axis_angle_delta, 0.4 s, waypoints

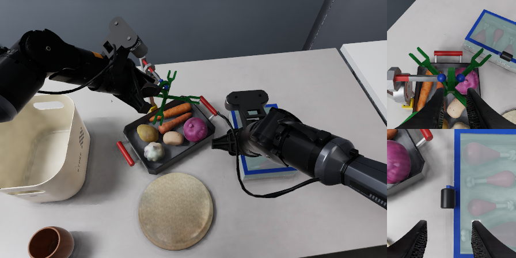R 327 -183 135, 47 -3 -88, -5 -100 0, 42. L 424 7 243, 32 -64 -70, -89 -45 0, 20. Camera 60 -30 639, 53 -7 -85, -14 -99 0

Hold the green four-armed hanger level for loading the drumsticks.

right position: 0.0 0.0 0.0; gripper: 4.4
left position: 0.8 -1.0 -1.6; rotation: -0.03 -0.38 0.92 0.8; gripper: 1.9
